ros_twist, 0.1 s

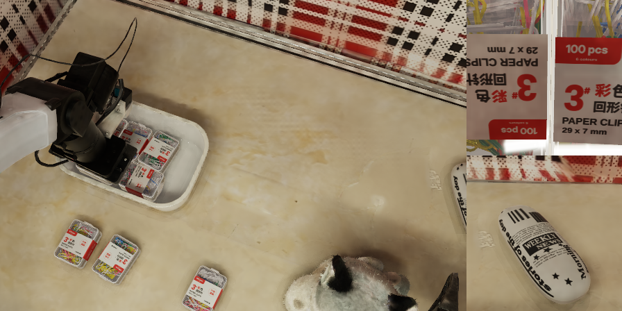R 378 -303 110, 98 -4 -22, -3 -100 5, 90. L 396 328 30, 12 7 -99, -7 -99 -8, 76. Camera 169 -13 787, 38 16 -91, 36 -93 -1

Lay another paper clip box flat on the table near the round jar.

right_twist: {linear: {x: 0.000, y: 0.000, z: 0.000}, angular: {x: 0.00, y: 0.00, z: 0.00}}
right_gripper: {position: 0.090}
left_twist: {linear: {x: 0.004, y: -0.004, z: 0.002}, angular: {x: 0.00, y: 0.00, z: 0.00}}
left_gripper: {position: 0.075}
